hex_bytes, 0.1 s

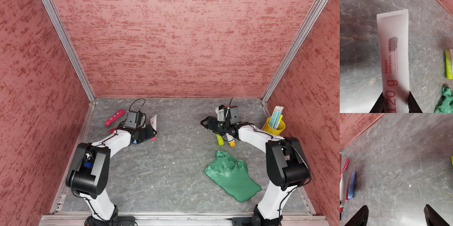R 207 791 564, -50 68 54, 80 60 -1, 74. L -85 805 522, 46 74 48, 83 -56 7, 26. Camera 898, 0 77 64, 100 -1 0

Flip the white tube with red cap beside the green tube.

7C778B8418C380888236F7D48498227697EF77EFFF
